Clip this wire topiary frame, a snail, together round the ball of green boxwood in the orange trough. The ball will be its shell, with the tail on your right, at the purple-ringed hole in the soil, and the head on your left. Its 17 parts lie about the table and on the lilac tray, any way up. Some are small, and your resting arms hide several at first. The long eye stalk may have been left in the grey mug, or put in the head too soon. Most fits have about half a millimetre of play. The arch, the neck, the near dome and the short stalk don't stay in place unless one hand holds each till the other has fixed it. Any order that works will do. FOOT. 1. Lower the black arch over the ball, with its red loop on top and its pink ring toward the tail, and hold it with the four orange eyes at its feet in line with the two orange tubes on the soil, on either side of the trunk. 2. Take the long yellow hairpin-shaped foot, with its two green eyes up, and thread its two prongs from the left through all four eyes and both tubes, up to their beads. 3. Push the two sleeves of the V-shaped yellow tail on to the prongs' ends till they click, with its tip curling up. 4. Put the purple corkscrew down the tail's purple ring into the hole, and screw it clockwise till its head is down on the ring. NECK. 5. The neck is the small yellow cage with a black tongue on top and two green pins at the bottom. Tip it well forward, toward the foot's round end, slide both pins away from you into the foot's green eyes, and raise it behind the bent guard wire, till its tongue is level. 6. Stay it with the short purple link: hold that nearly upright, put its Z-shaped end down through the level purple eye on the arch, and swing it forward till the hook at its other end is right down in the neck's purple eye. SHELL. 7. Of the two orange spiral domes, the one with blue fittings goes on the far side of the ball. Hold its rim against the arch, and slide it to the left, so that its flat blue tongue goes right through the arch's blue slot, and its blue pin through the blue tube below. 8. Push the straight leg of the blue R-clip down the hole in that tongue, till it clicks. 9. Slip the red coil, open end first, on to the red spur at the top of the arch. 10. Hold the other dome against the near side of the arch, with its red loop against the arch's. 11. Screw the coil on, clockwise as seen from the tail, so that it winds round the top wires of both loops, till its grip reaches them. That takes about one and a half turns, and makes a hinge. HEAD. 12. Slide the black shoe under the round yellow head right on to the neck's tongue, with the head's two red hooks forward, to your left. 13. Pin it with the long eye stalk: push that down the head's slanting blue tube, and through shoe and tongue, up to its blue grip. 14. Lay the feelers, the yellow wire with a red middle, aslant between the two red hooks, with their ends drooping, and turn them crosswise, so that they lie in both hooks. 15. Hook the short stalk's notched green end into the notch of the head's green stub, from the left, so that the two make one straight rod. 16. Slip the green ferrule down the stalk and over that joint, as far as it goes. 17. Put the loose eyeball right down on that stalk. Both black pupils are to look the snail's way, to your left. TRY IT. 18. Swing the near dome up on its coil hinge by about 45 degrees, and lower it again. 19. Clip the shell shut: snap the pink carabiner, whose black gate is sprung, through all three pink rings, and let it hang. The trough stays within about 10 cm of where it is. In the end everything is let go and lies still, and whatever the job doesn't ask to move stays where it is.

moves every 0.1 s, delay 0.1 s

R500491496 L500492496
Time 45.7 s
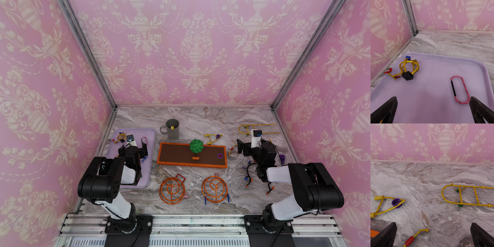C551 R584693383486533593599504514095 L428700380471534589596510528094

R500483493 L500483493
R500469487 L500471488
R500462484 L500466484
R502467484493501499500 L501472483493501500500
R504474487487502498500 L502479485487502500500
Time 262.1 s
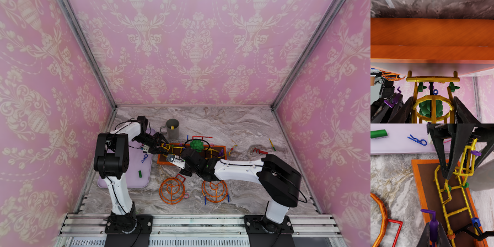C551 R493698353448568551532459586010 L478700372576565495506500600051

L502499499
L502499499
L502500499
L502500499
L502499499
L502499499
L502500499
L502499499
R498487505509503506491 L502498500500501509490
R496473510518507511491 L501497500501500518490
R501456514527512518491 L502496500501500526490
R505439516532517524491 L502497499501499529490
R503428522534520530491 L501498500500499520490
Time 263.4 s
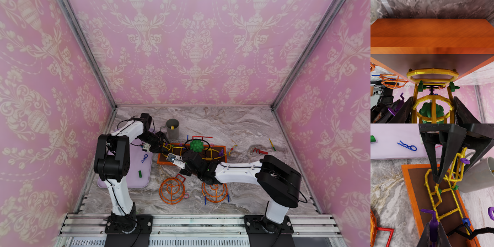C551 R493695355447557563539451578010 L478699372564577496507500600051

R499421529535523534491 L499499499499499512490
R495431534532525536491 L498500499498499504490
R493450535529526535491 L498500499
R498470529524524532491 L498500499
R506475522521523533491 L498500500
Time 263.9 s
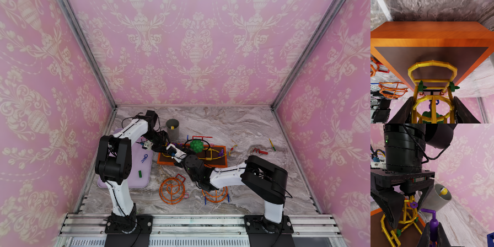C551 R490679366453515587570446547010 L479698372554584497507499600051

R516481511516517527491 L498500500
R520487505511512521491
R517488500507507514491
R512489498504504509491 L498500500
R508494497502502505491 L498501500
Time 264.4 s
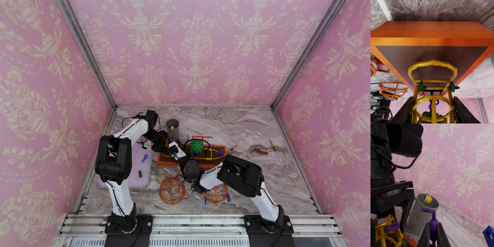C551 R491678372470489595589460523010 L479698372553585497507500600051

R507498497501502503491 L498501500
R506500497 L498502500
R506501497 L498502500
R506502498 L498502500
R504503498 L498502500
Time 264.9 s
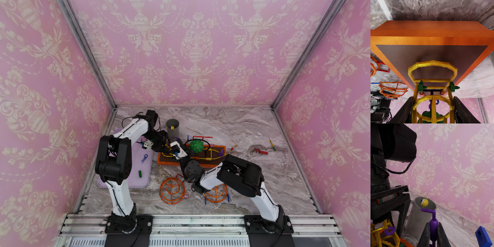C551 R493676372472486595590463521010 L479698372553585496507500600051

R501503499 L498502500
R499502499
R498502500
R498502500
R498501500
R498501500
R499501500
R499502500
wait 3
R498499499501498500491
R497497497502496500491
R497498497502496500491
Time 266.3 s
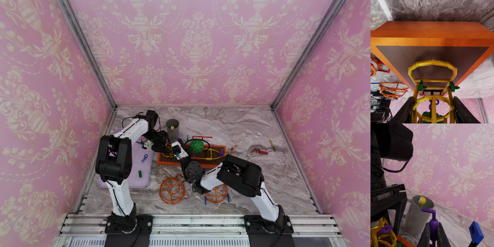C551 R494676372473486595591463520010 L479698372553585496507500600051

R499500497503496501491
R499499497502497502491
R499498497502497502491
R499497498502498502491
R499496498502498502491
